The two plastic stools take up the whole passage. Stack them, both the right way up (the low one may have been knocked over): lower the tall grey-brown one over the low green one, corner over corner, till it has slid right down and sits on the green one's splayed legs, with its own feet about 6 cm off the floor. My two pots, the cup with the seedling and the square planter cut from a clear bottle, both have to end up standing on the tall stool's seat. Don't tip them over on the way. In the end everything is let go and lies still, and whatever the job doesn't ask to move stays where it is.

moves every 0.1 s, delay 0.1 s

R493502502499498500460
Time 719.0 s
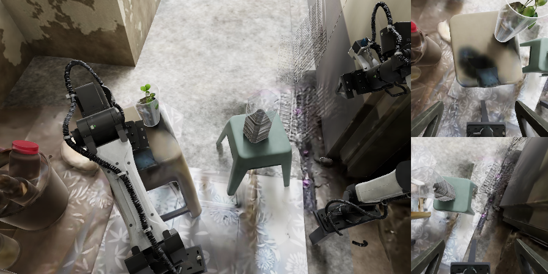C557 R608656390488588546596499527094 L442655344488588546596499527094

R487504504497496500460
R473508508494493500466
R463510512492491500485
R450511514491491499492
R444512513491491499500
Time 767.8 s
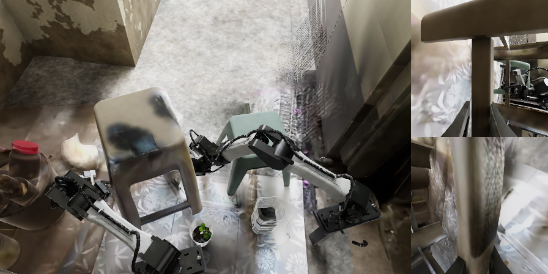C557 R478779379437577493573563525022 L406773367558545567544413521025

R492415505502501504490 L496418504500502504490
R494409504502501503490 L498413504500502503490
R497409503502501503490 L502415503500502503490
R501411502 L506419501
R506414502 L510422501
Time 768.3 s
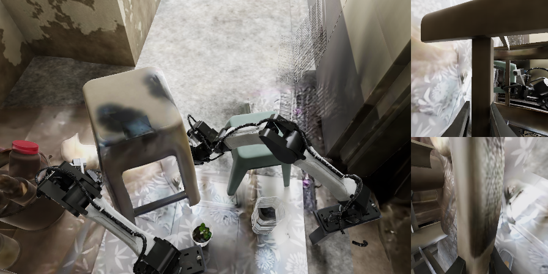C557 R476754381435576494572564526022 L404747368557546568545413520025

R509415502 L513423502498502501490
R518417503 L522426505498503501490
R525418505500502500490 L530427508498503501490
R538427507500503500490 L542436512497504501490
R547435509500504501490 L552444515497504501490
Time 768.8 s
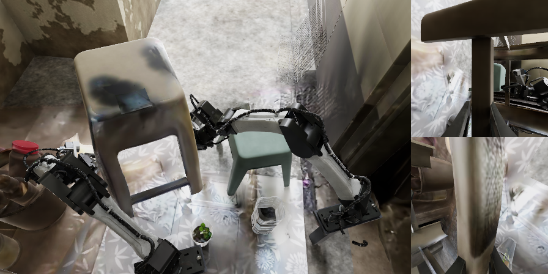C557 R480728383435576495572564526022 L408722371558545568546413519025

R556450510500504501490 L561459519497505501490
R558461512500504501490 L564470522498505502490
R558470514501504502490 L565478524499505503490
R558474516502503503490 L564481525500504503490
R557476517503503504490 L564482525501504504490
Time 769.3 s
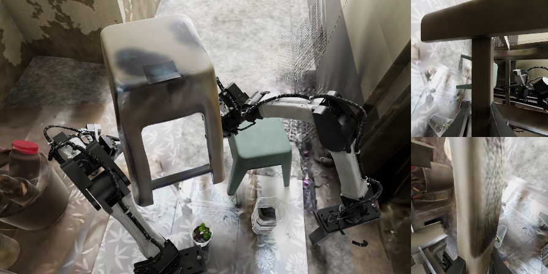C557 R503715387436577495575563520022 L431710379562546563544412519025

R556477518504503504490 L564482526502504505490
R556478519504503504490 L563484527502503505490
R556479519505503504490 L563485527503503505490
R556482519505503505490 L564487527503503505490
R556483519505502505490 L564489527503503506490
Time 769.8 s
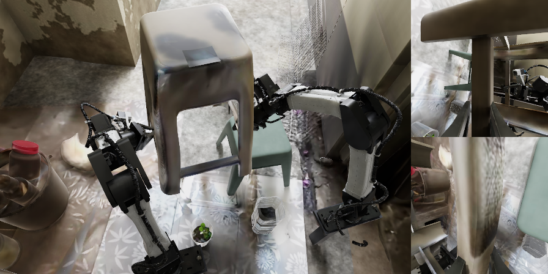C557 R528712393437578498577563515022 L455708389566546559544412518025

R556484519505502505490 L564490526503502506490
R555485519505502505490 L563491525503502506490
R556486518505501505490 L563492524503501506490
R556487517504501504490 L564494524503501506490
R557489516504501504490 L565497524503501505490
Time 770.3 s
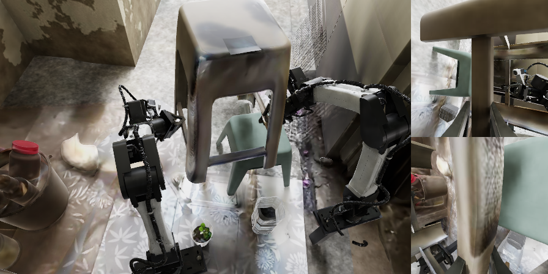C557 R553711401436577502576563512022 L480706399569546556546412516025

R558491514503502504490 L565501526503502505490
R558494513502502503490 L565505527502502504490
R557496511500502503490 L565509527502502504490
R550501508499502503490 L558514523501501504490
R543506507498501504490 L551517522501499505490
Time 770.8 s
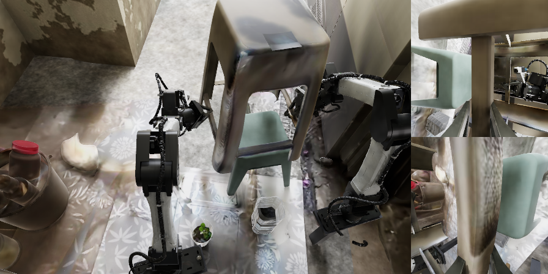C557 R578711408436576510577563512022 L505706409573545552546412510025

R529514504496500504490 L538524517501498506490
R519522501494498505490 L527530514500496506490
R507524496492498506490 L515531509500495507490
R500523494492498506490 L508528508501495507490
R495515492493498506490 L504518508502495507490
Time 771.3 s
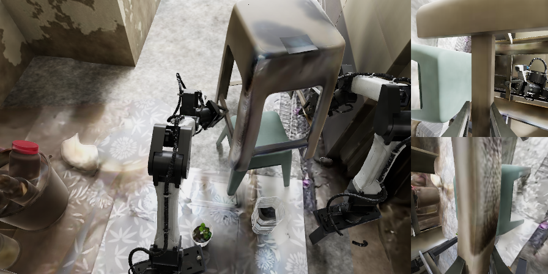C557 R591715412438577514578561512022 L518713413576544548545411510025

R494509491494498506490 L502512507503495508490
R494508488492498506490 L502510506503495508490
R494509487492498506490 L502510506503495508490
R494509486491498506490 L502510506503495508490
R494509486491498506490 L502509506503495508490
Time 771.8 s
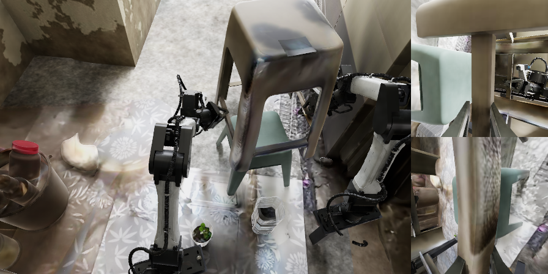C557 R591716414438577515578561513022 L518714413576544548545411510025

R493508486491498506490 L501509506503495507490
R493506486491499506490 L499508506503495507490
R491503486491499506490 L497505507503495506490
R490500486492499506490 L496503507503495506490
R490498487492499505490 L495501507503496505490
